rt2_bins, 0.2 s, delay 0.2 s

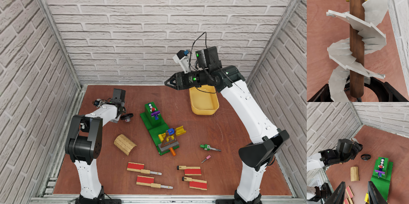R 400 -1 381, 36 76 -54, 63 -62 -46, 38. L 481 288 83, 57 27 -77, 81 -32 49, 79. Camera -131 70 901, 63 0 -77, 0 -100 0

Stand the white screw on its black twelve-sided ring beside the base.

0 128 128 128 128 128 128 157 127 112 139 145 122 109 154
